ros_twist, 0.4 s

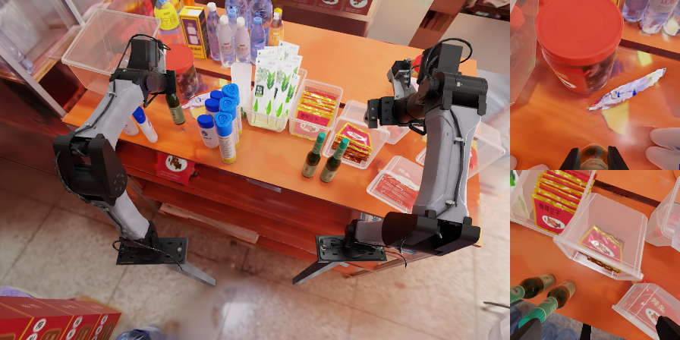R 274 -350 306, 49 1 -87, 3 -100 0, 92. L 492 267 218, 71 -1 -71, -2 -100 0, 24. Camera -158 -9 859, 45 -1 -89, -1 -100 0

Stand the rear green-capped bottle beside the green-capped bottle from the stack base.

right_twist: {linear: {x: 0.000, y: 0.000, z: 0.000}, angular: {x: 0.00, y: 0.00, z: 0.00}}
right_gripper: {position: 0.092}
left_twist: {linear: {x: -0.105, y: -0.023, z: -0.001}, angular: {x: 0.00, y: 0.00, z: -0.11}}
left_gripper: {position: 0.018}
